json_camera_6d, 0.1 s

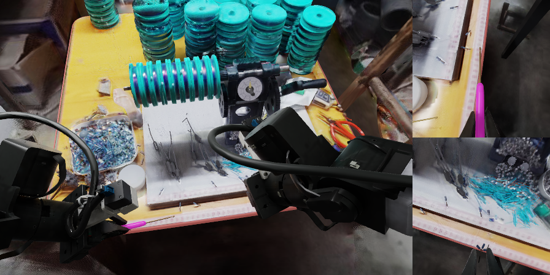R 95 89 522, -21 17 96, 89 -37 26, 9. L -148 154 500, 63 30 72, 26 79 -56, 9. Camera 560, 2 -53 -85
{"right": {"position": [0.095, 0.089, 0.522], "rotation": [-0.404, -0.912, 0.073, 0.890, -0.373, 0.263], "gripper": 0.009}, "left": {"position": [-0.148, 0.154, 0.500], "rotation": [0.730, -0.542, -0.416, 0.265, 0.786, -0.559], "gripper": 0.009}}

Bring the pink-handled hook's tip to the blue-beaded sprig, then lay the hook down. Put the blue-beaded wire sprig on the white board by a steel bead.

{"right": {"position": [0.100, 0.075, 0.527], "rotation": [-0.435, -0.897, 0.073, 0.874, -0.401, 0.275], "gripper": 0.004}, "left": {"position": [-0.177, 0.152, 0.495], "rotation": [0.722, -0.458, -0.518, 0.148, 0.834, -0.532], "gripper": 0.004}}
